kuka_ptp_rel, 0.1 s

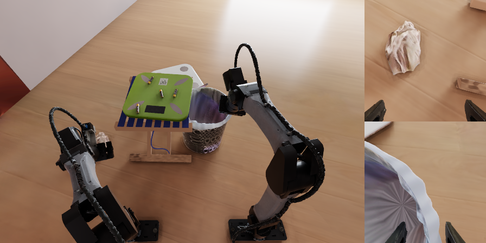R joints 14 97 91 -55 10 22, 415 -161 222, 52 -5 -85, -18 -98 -6, 47. L joints 37 68 47 -35 17 20, 270 375 145, 59 9 -80, 20 -98 4, 93. Camera -128 26 830, 62 1 -78, -1 -100 -2

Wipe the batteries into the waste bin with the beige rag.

R: PTP_REL {A1 -2.03, A2 -0.51, A3 2.10, A4 -1.84, A5 -1.04, A6 -1.92}
R: GRIP(47.9)
L: PTP_REL {A1 0.51, A2 3.46, A3 -1.72, A4 6.43, A5 0.20, A6 -0.93}
